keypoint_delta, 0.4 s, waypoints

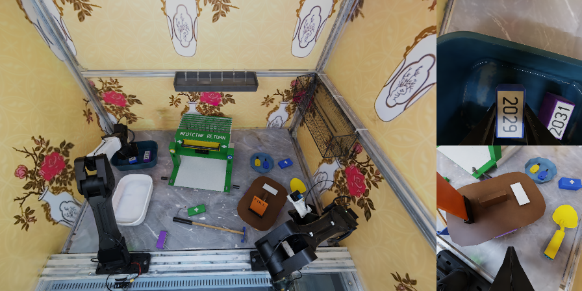R 305 774 285, -35 75 56, 84 -1 54, 0. L -479 852 637, -13 93 34, 93 -1 38, 39. Camera 895, 1 77 64, 100 -1 0

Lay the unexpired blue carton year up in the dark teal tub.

R500500500 L499518499497501493506501496
